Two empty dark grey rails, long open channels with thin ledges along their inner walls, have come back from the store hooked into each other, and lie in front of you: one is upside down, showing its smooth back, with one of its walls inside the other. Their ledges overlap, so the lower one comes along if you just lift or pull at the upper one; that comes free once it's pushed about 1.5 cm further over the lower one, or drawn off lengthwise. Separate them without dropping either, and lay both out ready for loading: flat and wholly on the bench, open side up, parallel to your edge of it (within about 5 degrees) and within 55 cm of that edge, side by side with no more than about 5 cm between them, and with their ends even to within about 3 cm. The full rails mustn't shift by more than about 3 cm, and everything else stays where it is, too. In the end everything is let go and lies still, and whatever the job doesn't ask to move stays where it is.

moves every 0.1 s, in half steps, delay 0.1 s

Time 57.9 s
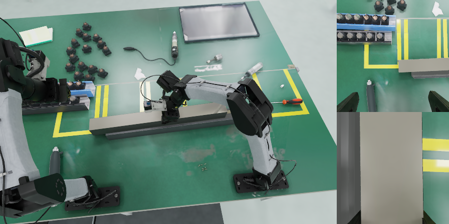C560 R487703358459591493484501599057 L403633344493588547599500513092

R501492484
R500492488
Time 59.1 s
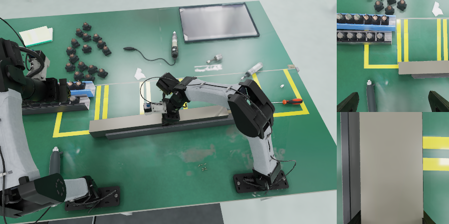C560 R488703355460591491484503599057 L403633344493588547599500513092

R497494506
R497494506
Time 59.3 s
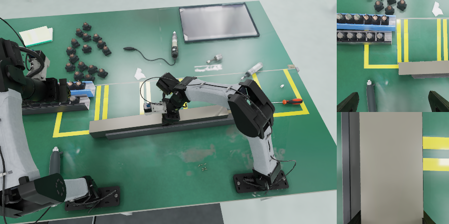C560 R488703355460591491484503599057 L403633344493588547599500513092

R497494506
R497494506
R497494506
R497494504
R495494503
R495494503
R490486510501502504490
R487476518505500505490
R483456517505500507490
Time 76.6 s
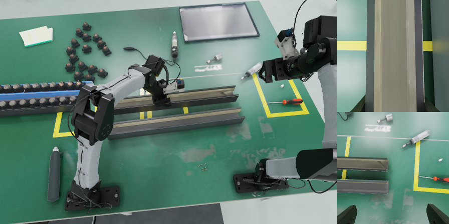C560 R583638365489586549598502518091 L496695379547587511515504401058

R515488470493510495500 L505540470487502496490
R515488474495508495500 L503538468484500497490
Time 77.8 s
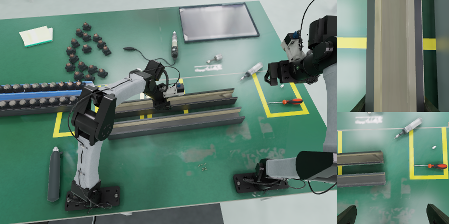C560 R586636360495589545599500511091 L496700378548587511517504401057

L504520474486502498490
L505516481490502498490
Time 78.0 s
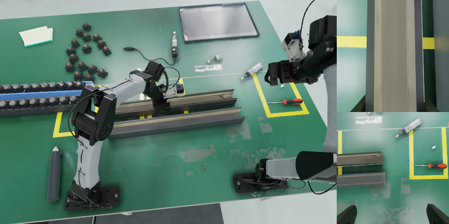C560 R586636359495589545599500511091 L496701377548587509516501401057

L502510486492502499490
L502510486492502499490
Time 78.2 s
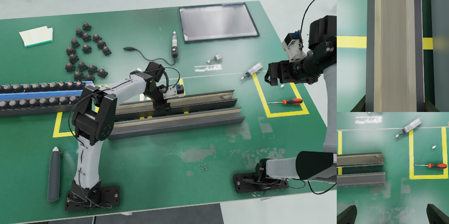C560 R586636359495589545599500511091 L496701377548587509516501401057

L502510488492502499490
L502510488492502499490
L504510490494502499490
L503508492
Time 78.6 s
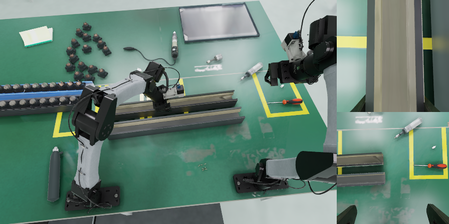C560 R586636359495589545599500512091 L496701376549587509516501401057

L503508492
L503508492
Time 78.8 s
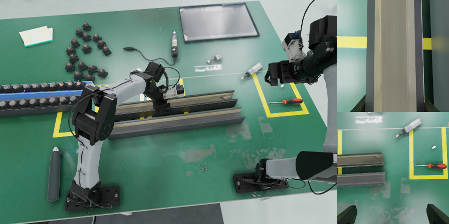C560 R586636359495589545599500512091 L496701376549587508516501401057

L503508492496500499515
L503508494496500499515
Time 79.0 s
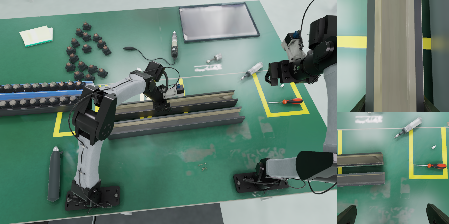C560 R586636359495589545599500512091 L496701376549587508516500401058

L503508494496500499513
L493508503
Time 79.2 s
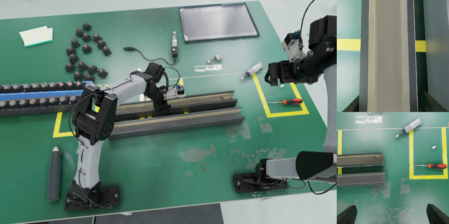C560 R586636359495589545599500512091 L497701375551586505515497401071

L493508503
L493508503
L497498508503498505500
L498488512506498503500
L500458514508498501500
L501430516510498502500
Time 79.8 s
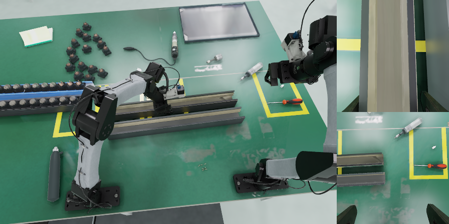C560 R586636359495589545599500512091 L497701375551586505516497401071

L499394516512500500500
L499368516514500498500
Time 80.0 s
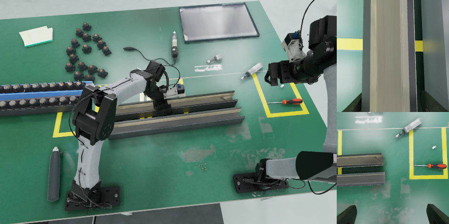C560 R586636359495589545599500512091 L497698374549587503516494401071

L491350507517500497507
L484338497519498495507
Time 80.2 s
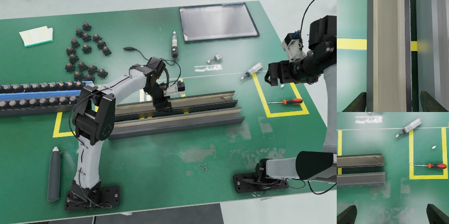C560 R586636359495589545599500512091 L496692373547588500516491402075

L473336481521500494511
L465342478523498494507
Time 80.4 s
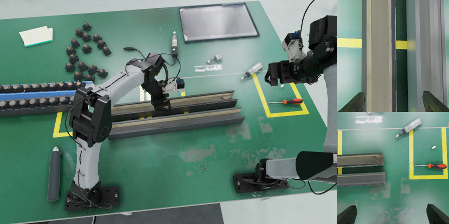C560 R586636359495589545599500512091 L495683369548588499516490402081

L458370471521498496510
L454394472519498497507
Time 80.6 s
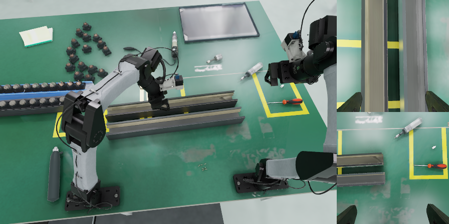C560 R586636359495589545599500512091 L493674365549587500515491402088

L462426485516498499500
L468456497514498502500
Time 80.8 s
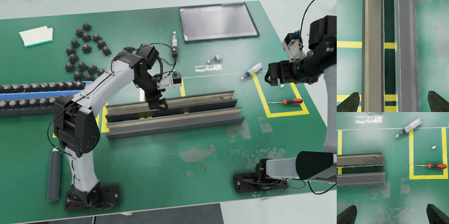C560 R586636359495589545599500512091 L492668362550587501515493401091

L475474506512498502500
L474476508512498502500
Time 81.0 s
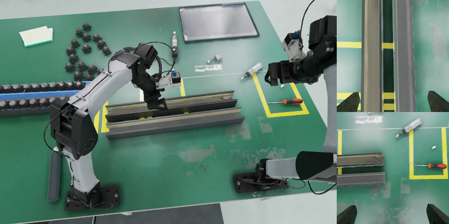C560 R586636359495589545599500512091 L491668362550587501515493401091

L476476508512498502500
L476474508512500502500
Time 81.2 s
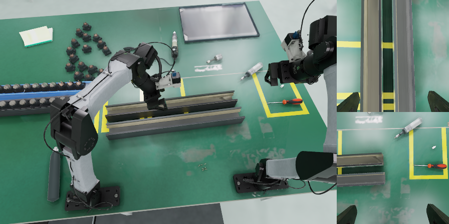C560 R586636359495589545599500512091 L491668362550587501515493401091

L478476508512498502500
L482480509512498502500
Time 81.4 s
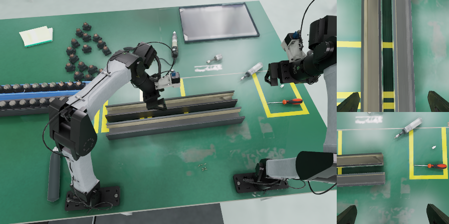C560 R586636359495589545599500512091 L490666362550586503515494401091

L488490508508498503500
L493500507
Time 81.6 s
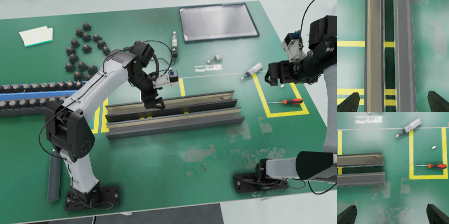C560 R586636359495589545599500512091 L489664362550587505515497401091

L497506508
L499504506
